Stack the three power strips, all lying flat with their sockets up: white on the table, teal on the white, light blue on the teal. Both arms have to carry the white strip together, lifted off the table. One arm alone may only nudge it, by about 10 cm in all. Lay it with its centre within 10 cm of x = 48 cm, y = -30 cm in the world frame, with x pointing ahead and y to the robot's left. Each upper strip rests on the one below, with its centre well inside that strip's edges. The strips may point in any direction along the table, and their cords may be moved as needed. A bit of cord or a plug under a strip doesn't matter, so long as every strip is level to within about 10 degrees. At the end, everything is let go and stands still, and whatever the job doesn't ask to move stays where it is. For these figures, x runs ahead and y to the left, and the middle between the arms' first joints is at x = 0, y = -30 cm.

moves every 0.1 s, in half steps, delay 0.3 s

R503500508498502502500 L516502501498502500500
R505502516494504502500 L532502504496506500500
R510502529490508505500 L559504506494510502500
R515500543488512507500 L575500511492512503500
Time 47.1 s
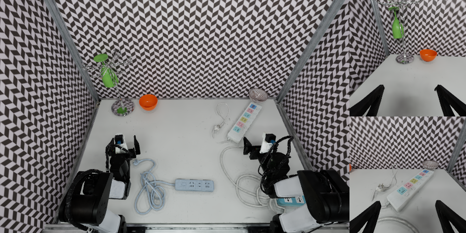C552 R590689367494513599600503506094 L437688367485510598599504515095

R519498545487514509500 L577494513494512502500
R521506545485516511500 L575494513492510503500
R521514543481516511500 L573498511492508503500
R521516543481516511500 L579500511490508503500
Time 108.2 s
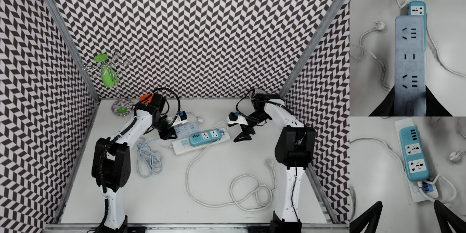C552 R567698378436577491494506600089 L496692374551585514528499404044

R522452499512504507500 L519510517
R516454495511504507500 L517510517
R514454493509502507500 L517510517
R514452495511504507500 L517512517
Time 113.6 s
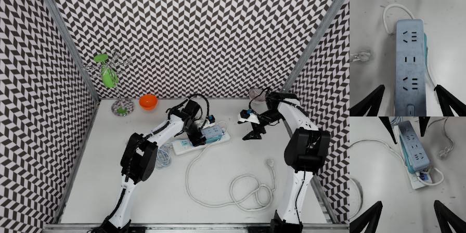C552 R576690377434575499500501600089 L528703377549585516531500405093

L492482497
L486460493
L480436493
L465410488
L455386485506500496500
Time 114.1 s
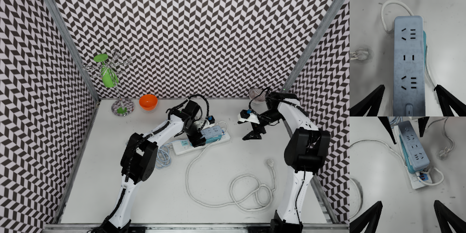C552 R576690377434575499500501600089 L527704377548586515531499405093

L448388477508502495500
L446408477508502495500
L450440475
L458466475
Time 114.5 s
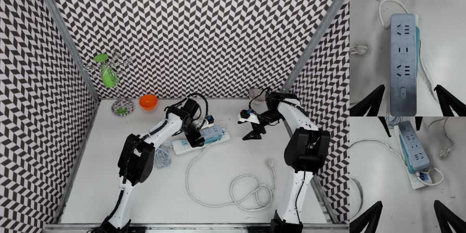C552 R576690377434575499500501600089 L524697373547587513532497405093

L467472478
L473468484
L477462489504502494500
L479460491506502494500
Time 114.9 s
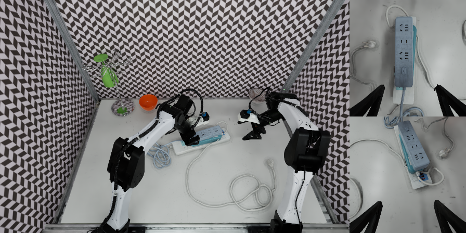C552 R576690377434575499500501600089 L518690370547587514532498405093

L479462489506502494500
L479462489506502494500
L479462491506504494500
L486464497506504494500
